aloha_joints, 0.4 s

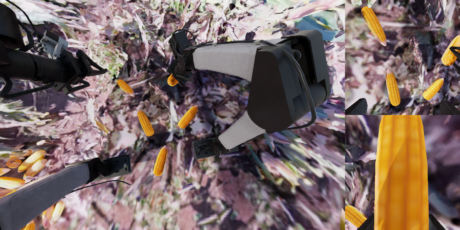R joints 19 104 63 -27 5 67, 379 -133 210, 37 4 -93, -70 -64 -31, 53. L joints 1 80 73 -61 26 -17, 309 185 370, 33 -42 -85, 14 -86 49, 82. Camera 48 -14 715, 24 -11 -96, -18 -98 7
[0.018, 1.396, 1.268, -1.066, 0.453, -0.298, 0.89, 0.327, 1.808, 1.100, -0.470, 0.093, 1.164, 0.58]

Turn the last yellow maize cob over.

[0.031, 1.334, 1.369, -1.292, 0.164, -0.070, 0.90, 0.408, 2.047, 1.210, -0.564, 0.443, 1.246, 0.42]
